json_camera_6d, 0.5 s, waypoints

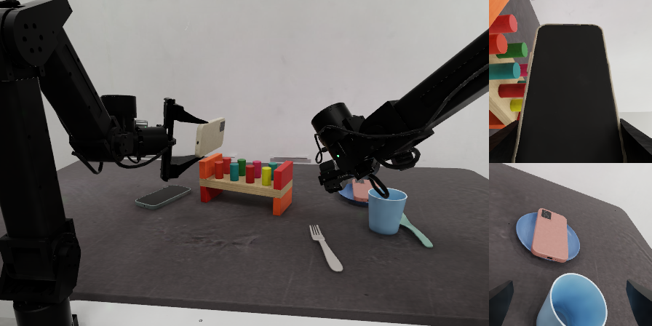R 249 12 700, 44 11 89, 86 -34 -38, 87. L -98 -51 769, 80 -7 60, 12 -95 -28, 75. Camera 346, 0 -96 -27
{"right": {"position": [0.249, 0.012, 0.700], "rotation": [-0.264, -0.934, 0.242, 0.860, -0.342, -0.379], "gripper": 0.087}, "left": {"position": [-0.098, -0.051, 0.769], "rotation": [-0.588, -0.297, 0.753, 0.124, -0.952, -0.278], "gripper": 0.075}}

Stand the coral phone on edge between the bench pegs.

{"right": {"position": [0.250, 0.012, 0.700], "rotation": [-0.264, -0.934, 0.240, 0.861, -0.340, -0.379], "gripper": 0.087}, "left": {"position": [-0.058, -0.034, 0.773], "rotation": [-0.496, -0.249, 0.832, 0.023, -0.962, -0.274], "gripper": 0.034}}
